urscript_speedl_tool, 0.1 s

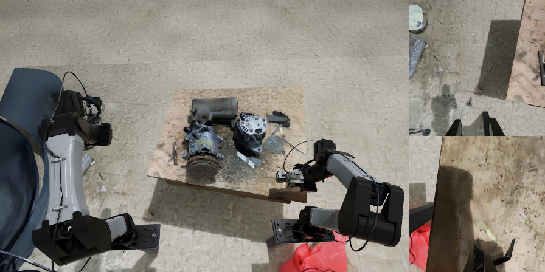R 342 873 302, -31 95 3, -2 -4 100, 10. L -329 652 389, -1 89 45, 100 0 3, 26. Camera 901, 0 86 51, 100 0 0

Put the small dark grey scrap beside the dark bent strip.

speedl(in_tool([0.000, -0.025, 0.019, 0.09, 0.03, 0.03]), a=5) # right
rq_move(237) # right
speedl(in_tool([0.000, 0.000, 0.000, 0.00, 0.00, 0.00]), a=5) # left
rq_move(183) # left
